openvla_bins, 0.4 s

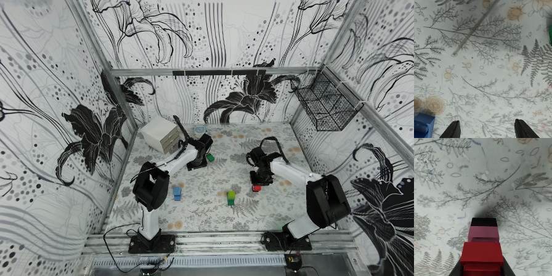R 265 242 884, 1 62 79, 100 -1 -1, 31. L -62 154 913, -9 47 88, 96 -20 20, 49. Camera 906, -1 -64 -77

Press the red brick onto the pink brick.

130 133 129 124 130 127 0 168 94 173 156 98 107 135
